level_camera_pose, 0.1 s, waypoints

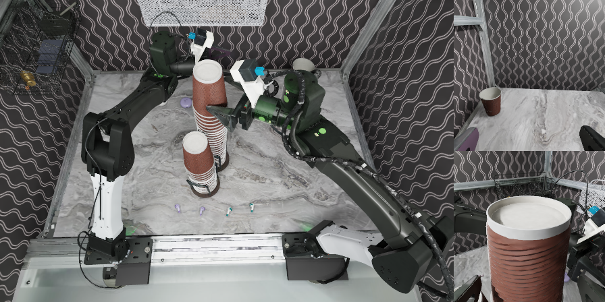R -12 440 352, -89 12 44, 45 1 89, 89. L 4 533 539, 100 2 8, 8 -3 -100, 90. Camera 830, 0 90 43, 100 0 0
R497610338411512544545501589089 L501633385600502508508497400090

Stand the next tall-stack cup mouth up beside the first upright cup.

R492609341411510544544501590090 L501633385600501508508498400090
